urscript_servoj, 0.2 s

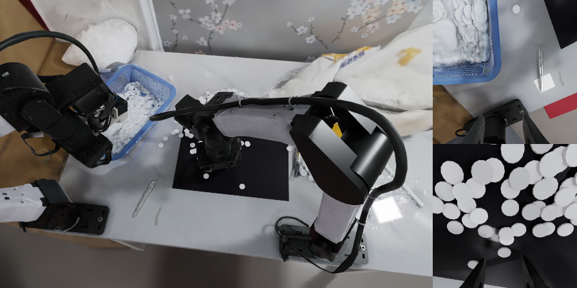R joints 57 105 65 -51 0 40, 167 -49 18, -1 -1 -100, 29 -96 1, 38. L joints -42 61 56 -81 -1 -11, 118 208 145, 7 -4 -100, -51 -86 0, 40. Camera -106 -81 704, 44 6 -90, 11 -99 -1
servoj([0.9976, 1.8358, 1.1293, -0.8930, 0.0034, 0.7004]) # right
rq_move(150) # right
servoj([-0.7347, 1.0563, 0.9705, -1.4152, -0.0092, -0.1963]) # left
rq_move(145) # left

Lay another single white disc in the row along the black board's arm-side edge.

servoj([0.9878, 1.8406, 1.1355, -0.8932, 0.0011, 0.7018]) # right
rq_move(143) # left
